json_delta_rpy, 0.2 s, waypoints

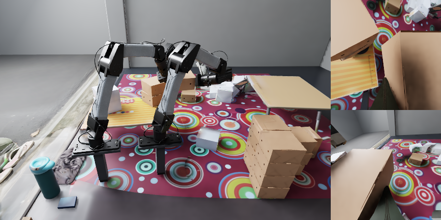R 301 -387 380, 82 43 -37, 38 -90 -20, 0. L 299 -249 375, 35 -35 -87, -12 -93 33, 0. Camera -765 -50 822, 86 -14 -50, -16 -99 0

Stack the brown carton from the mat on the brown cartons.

{"right": {"position": {"x": 33.8, "y": 38.2, "z": 36.4}, "rotation": {"roll": -1.6, "pitch": -1.9, "yaw": 8.0}}, "left": {"position": {"x": 21.8, "y": 21.2, "z": 41.5}, "rotation": {"roll": -4.2, "pitch": -1.3, "yaw": 7.0}}}
